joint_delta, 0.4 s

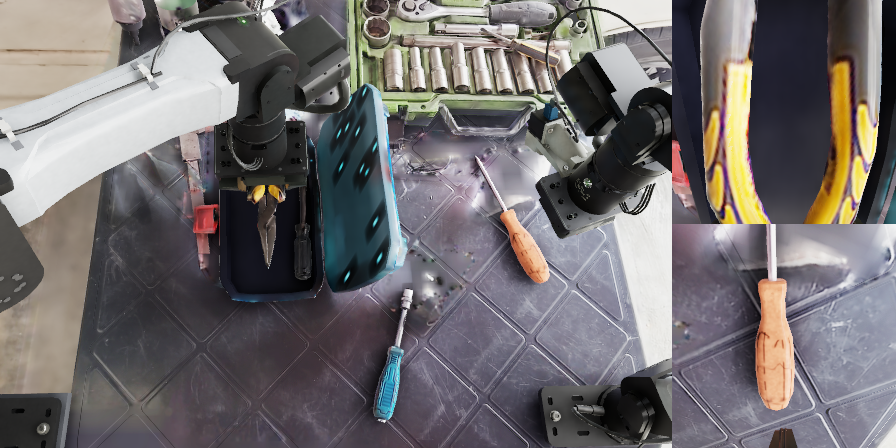R joints 19 85 60 -66 0 0, 226 -311 102, -1 0 -100, 32 -95 0, 0. L joints -50 131 118 -78 0 -53, 283 49 90, -1 1 -100, 5 -100 -1, 51. Camera -2 0 704, 35 -6 -94, -2 -100 5

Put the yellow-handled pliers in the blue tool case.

R506517434581499501552 L499492428563500488459
